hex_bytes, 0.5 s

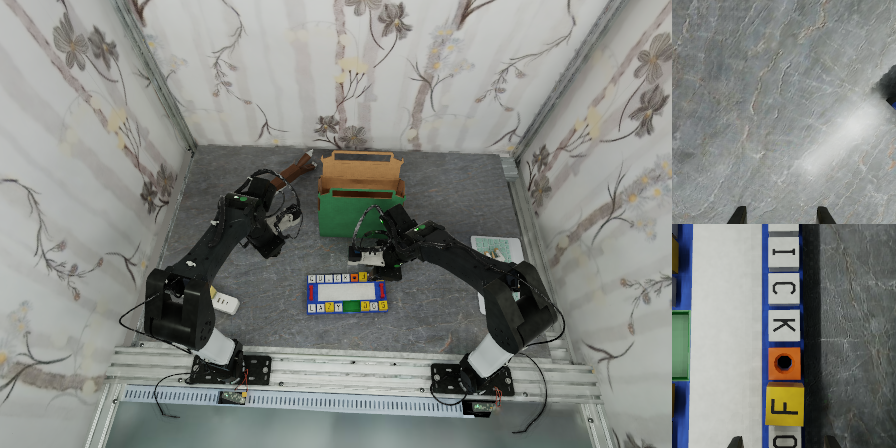R 95 897 372, -48 87 -2, -2 1 100, 38. L -172 858 422, 14 99 10, 67 -2 -74, 34. Camera 974, 0 86 50, 100 0 0

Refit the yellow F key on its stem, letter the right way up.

7CB8118CB800800800996800800800800800800A4C
